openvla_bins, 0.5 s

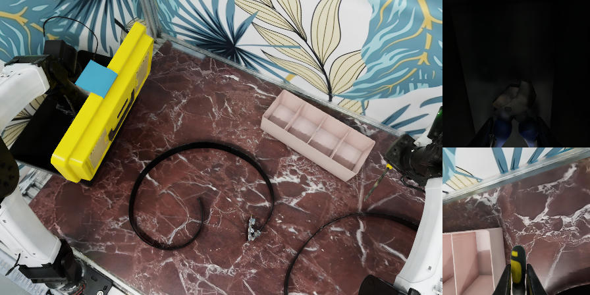R 420 27 677, 19 0 98, 73 67 -14, 15. L -356 -90 801, 7 27 96, 94 30 -16, 44. Camera 748, -1 -42 -91

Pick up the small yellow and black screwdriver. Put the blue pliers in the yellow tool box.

128 128 128 128 128 128 0 128 134 139 128 128 128 0
